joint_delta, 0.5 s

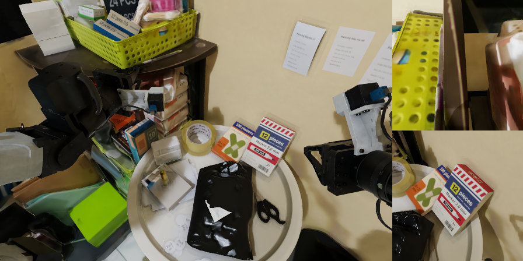R joints 44 42 47 -44 23 17, 218 -188 236, 78 23 -58, 28 -96 0, 44. L joints -17 70 33 33 -1 90, 387 197 262, 96 -27 -5, -5 1 -100, 28. Camera -28 12 534, 68 7 -73, 9 -100 -1

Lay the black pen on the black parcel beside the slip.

R500500500500500500501 L509502512508504502501
